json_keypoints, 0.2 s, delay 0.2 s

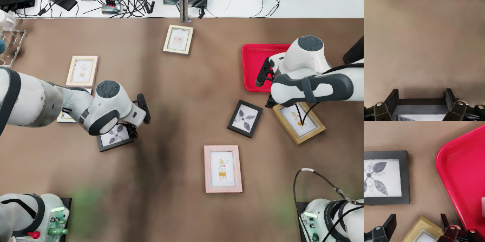R 466 -367 77, 0 0 -100, 91 -42 0, 72. L 350 226 13, -1 0 -100, -93 -36 0, 75. Camera 10 -22 973, 36 3 -93, 2 -100 -3
{"right": {"points": [466.5, -367.2, 197.1, 424.3, -348.1, 77.3, 507.5, -386.8, 77.0]}, "left": {"points": [350.7, 226.0, 132.8, 305.9, 209.3, 13.0, 394.2, 243.3, 12.6]}}

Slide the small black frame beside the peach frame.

{"right": {"points": [465.5, -367.2, 198.0, 423.4, -348.2, 78.0, 507.2, -386.9, 78.0]}, "left": {"points": [346.1, 236.4, 133.7, 301.2, 220.6, 13.9, 389.8, 252.8, 13.5]}}
